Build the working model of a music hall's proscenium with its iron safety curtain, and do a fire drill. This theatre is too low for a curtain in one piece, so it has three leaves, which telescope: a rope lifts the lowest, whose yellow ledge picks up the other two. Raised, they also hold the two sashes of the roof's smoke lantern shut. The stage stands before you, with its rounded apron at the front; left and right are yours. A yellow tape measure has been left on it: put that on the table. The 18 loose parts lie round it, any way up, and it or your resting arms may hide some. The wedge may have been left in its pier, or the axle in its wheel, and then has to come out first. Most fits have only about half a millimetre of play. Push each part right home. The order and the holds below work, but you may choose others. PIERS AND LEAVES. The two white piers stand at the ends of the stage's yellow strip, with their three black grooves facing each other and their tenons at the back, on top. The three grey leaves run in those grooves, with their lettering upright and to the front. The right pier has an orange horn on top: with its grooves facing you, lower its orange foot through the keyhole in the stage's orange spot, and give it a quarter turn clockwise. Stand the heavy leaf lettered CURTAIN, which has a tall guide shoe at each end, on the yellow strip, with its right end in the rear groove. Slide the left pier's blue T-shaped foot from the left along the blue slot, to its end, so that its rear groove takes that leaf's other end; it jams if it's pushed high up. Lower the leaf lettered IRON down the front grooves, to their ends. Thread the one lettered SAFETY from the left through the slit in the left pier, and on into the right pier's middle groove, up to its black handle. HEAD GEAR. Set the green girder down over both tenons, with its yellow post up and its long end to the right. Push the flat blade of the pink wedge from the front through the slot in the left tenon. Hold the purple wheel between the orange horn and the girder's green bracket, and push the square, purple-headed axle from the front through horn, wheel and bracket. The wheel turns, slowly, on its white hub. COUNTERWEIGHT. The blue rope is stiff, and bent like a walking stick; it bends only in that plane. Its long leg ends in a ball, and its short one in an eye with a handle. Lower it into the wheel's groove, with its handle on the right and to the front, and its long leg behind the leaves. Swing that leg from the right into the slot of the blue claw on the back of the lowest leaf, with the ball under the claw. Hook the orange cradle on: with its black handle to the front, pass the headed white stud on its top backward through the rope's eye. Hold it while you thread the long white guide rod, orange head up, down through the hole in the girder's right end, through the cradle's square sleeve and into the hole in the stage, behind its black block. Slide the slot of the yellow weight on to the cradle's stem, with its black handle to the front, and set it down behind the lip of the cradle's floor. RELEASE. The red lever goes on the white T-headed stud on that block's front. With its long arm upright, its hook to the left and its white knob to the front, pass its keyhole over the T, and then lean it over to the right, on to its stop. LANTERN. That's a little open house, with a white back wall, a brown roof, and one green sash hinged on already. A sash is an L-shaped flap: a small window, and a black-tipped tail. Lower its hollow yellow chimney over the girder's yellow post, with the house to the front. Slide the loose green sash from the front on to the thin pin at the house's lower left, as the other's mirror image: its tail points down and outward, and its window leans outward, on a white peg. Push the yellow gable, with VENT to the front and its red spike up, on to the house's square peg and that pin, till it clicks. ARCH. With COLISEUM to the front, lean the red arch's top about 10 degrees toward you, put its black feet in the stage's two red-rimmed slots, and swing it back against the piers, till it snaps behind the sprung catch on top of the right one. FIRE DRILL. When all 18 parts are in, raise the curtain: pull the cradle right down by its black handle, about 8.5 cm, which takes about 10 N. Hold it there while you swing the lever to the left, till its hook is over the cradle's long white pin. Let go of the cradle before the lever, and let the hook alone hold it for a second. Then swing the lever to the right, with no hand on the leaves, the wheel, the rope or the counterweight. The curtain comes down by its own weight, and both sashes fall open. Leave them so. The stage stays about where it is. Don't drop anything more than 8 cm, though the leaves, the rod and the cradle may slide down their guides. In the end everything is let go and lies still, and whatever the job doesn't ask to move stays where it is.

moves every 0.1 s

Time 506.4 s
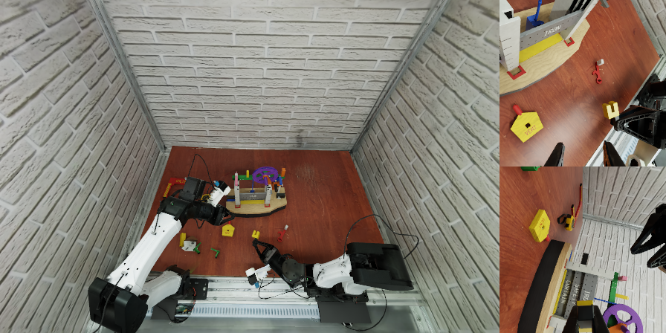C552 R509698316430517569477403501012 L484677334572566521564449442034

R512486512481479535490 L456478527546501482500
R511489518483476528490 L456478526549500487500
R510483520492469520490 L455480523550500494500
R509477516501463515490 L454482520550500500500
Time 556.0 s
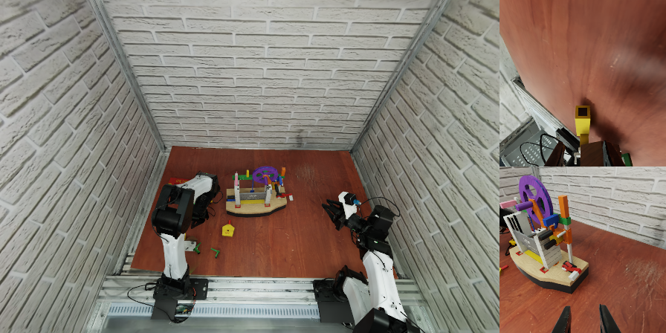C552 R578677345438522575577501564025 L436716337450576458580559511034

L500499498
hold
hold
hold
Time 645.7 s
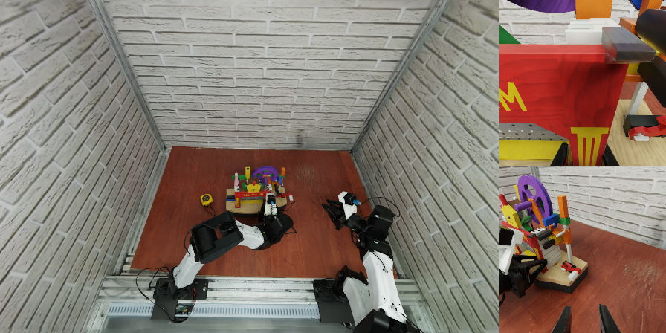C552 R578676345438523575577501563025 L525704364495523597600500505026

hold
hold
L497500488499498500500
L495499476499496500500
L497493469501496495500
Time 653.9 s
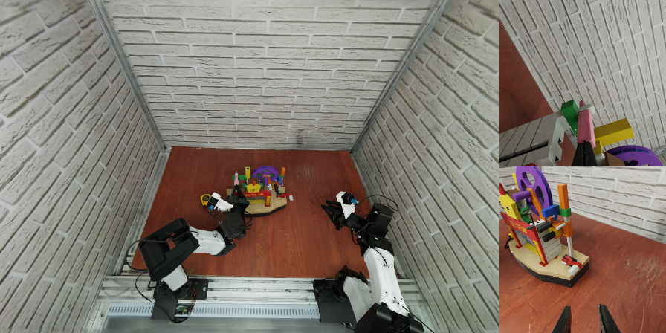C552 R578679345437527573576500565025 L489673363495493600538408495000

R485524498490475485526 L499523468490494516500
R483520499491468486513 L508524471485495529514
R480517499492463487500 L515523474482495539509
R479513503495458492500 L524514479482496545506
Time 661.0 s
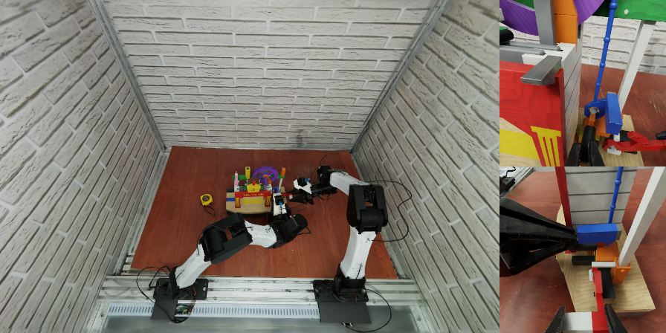C552 R550706367410544496496501600033 L532701365483517597598493518008

L504542503489508506500
L504542503489509506500
L504542503489509507500
L504542503488509507500
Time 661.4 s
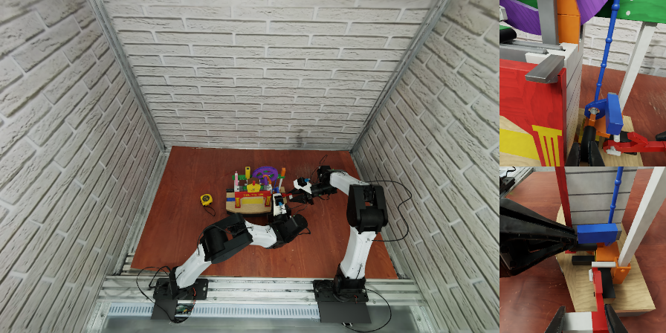C552 R550706367410544496496501600033 L532701365483516597598492519008

L504536503488509507500
L504531503488509507500
L504528503488509507500
L504525503488509507500
L504522503488509507500
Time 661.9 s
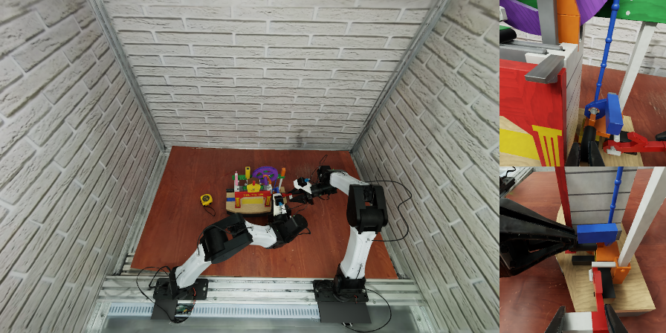C552 R550706367410544496496501600033 L532701365483516597598492518008

L504519503488509507500
L504517503489509506500
L504514503490508505500
L504511503490508505500
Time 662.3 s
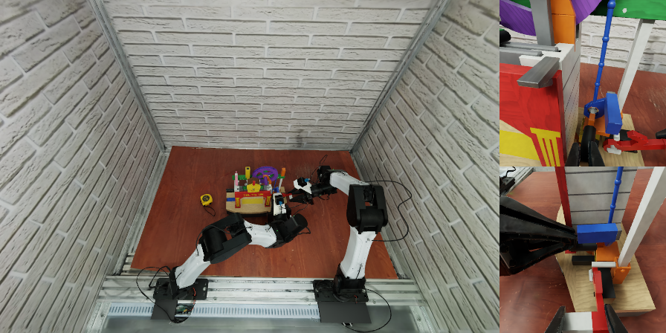C552 R550706367410544496496501600033 L532701365484518597598495517008

L504511503491507504500
L504511503491507504500
L504511503492506503500
L504511503492506503500
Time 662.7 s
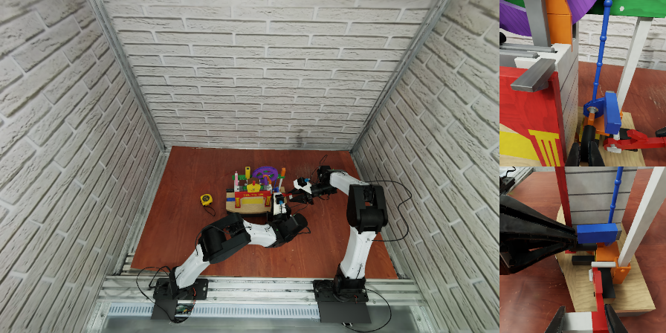C552 R550706367410544496496501600033 L532701365485519597599496516008

L504511503492506503500
L504511503492506503500
L504511503493506502500
L504511502494505501500
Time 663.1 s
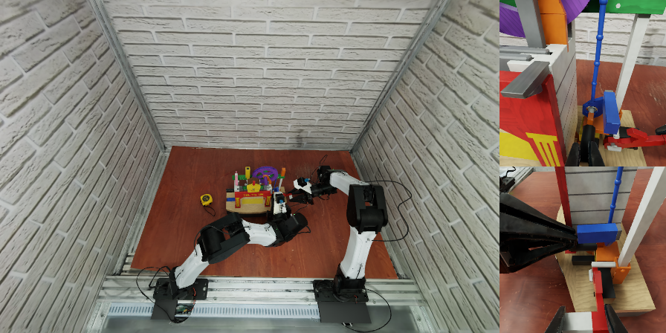C552 R550706367410544496496501600033 L532701365486521597599499515008

L504511502495504501500
L504511502496504500500
L504511502496504500500
L503511502496504500500
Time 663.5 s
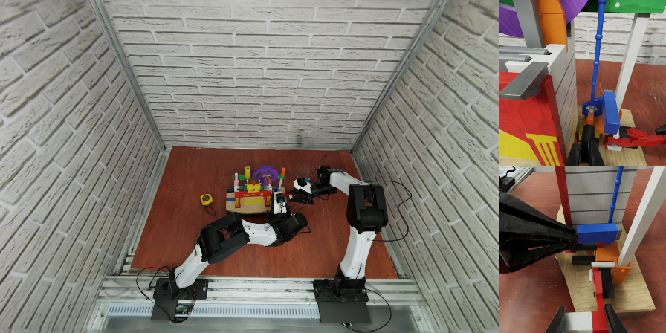C552 R550706367410544496496501600033 L532701365486521597599499515008

L503511502496504500500
R500499500 L503517502496504500500
R499497500 L503523503495504500500
R498495500 L503527503495504501500
R498492500 L503531503495504501500
R496490501 L503532503495504501500
R495487501 L503533503495504501500
R493485501 L503533503495504501500
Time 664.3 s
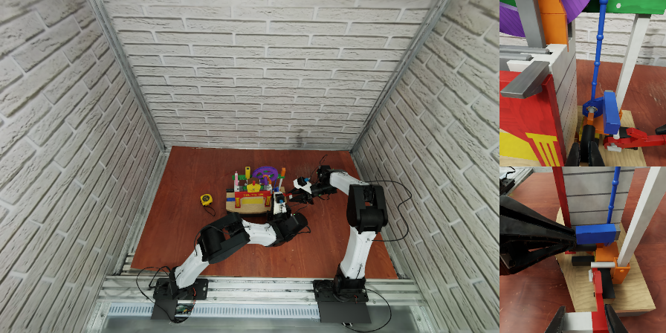C552 R550706368410544496497503600033 L532701365485521597599498515008

R491483501503499500500 L503533503495505501500
R489482500503499500500 L503531502494505502500
R487481500504499500500 L503529502494505502500
R485480500505498500500 L503526503494505503500
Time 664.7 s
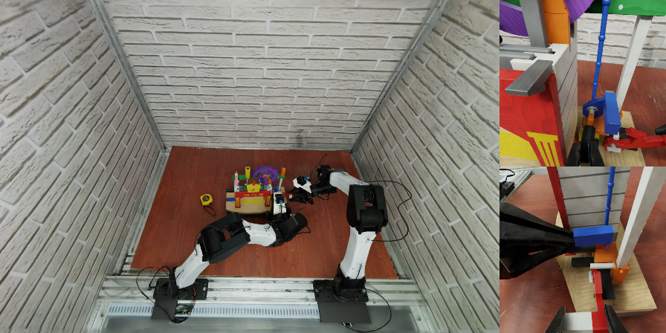C552 R550705368411545495498506600033 L532701365485520597599497516008

R483479499506498500500 L503523503494505503500
R483480499506498501500 L503522503494505503500
R481480499506498502500 L503520503494505503500
R479480499505497503500 L503517502494505503500
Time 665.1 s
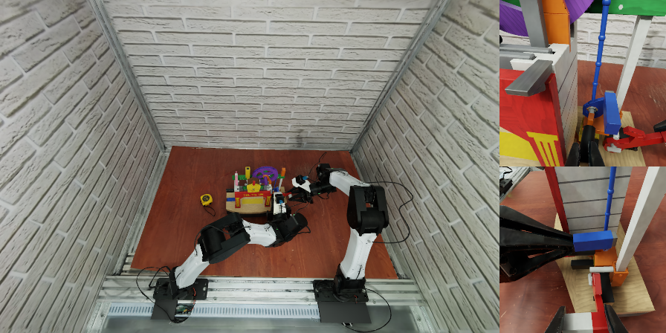C552 R549704368412547496498505600033 L532701365485520597599497516008

R480481499505497503500 L503517503494505502500
R479482498505497504500 L503516503494505502500
R477481498505497504500 L504515503494505502500
R477482498505497504500 L504515503494505502500
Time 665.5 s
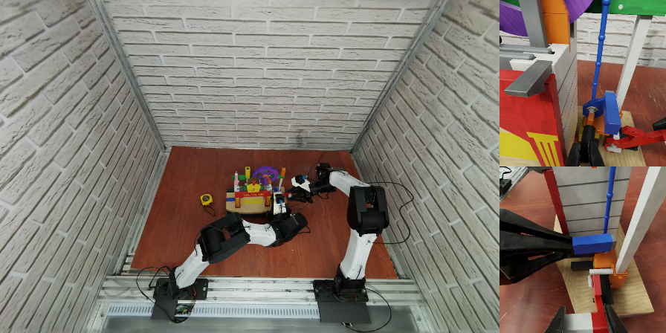C552 R549703368412548496499506600034 L532701365485520597599497515008

R478483498505497504500 L504515503494505502500
R479484498506497504500 L504515503494505502500
R480485498506497504500 L504515503494505502500
R481486498506496504500 L504515503494505501500
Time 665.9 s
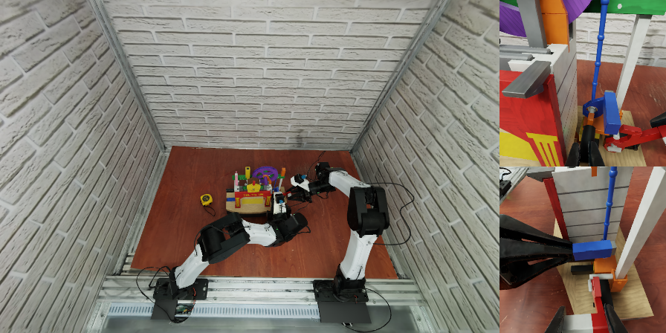C552 R548702368412548496499506600034 L532701365486521597599498515008

R482487498505496504500 L504515503495505501500
R483487498505496504500 L504515503495505501500
R483488498505497504500 L504515503495505501500
R484488498505497503500 L503515502495505501500
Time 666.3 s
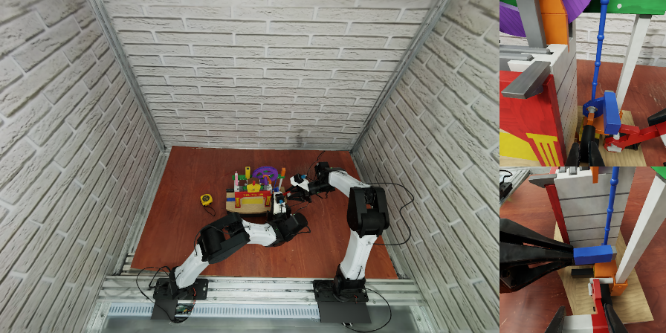C552 R547702368412547496499505600034 L532701365486521597599498515008

R485489498505497503500 L503515502495505501500
R486490498505497503500 L503515503495505501500
R486490498505497502500 L503515502494505502500
R487491498505497502500 L503515502495505502500
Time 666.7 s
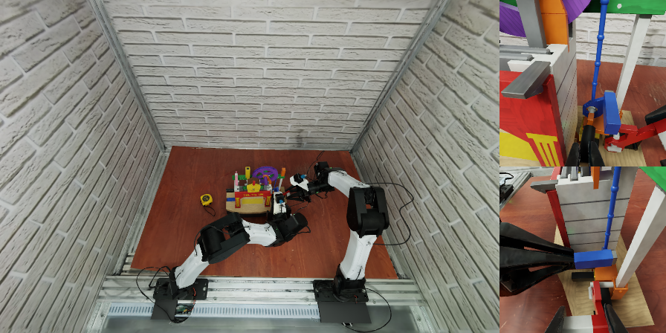C552 R546701368411545496498505600034 L532701365486521597599498515008

R488491498505497502500 L503515502495505501500
R489492498505497501500 L504515503495505501500
R490493498505498501500 L503515502495505501500
R491493499504498500500 L503516502495505502500
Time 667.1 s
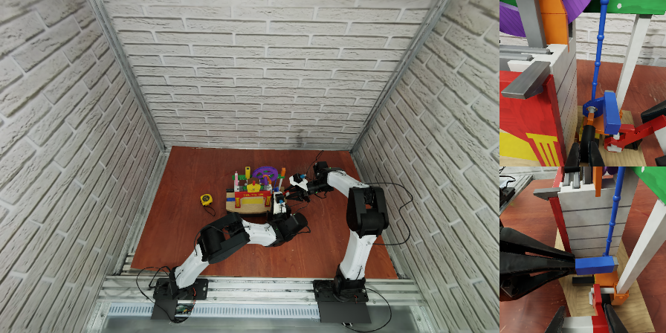C552 R545700368410544496497504600034 L532701365486521597599498515008

R492494499504498500500 L503515502495505502500
R494495499504498499500 L503515502495505501500
R495496499504499499500 L503516502495505502500
R496496499504499498500 L503515502495505502500
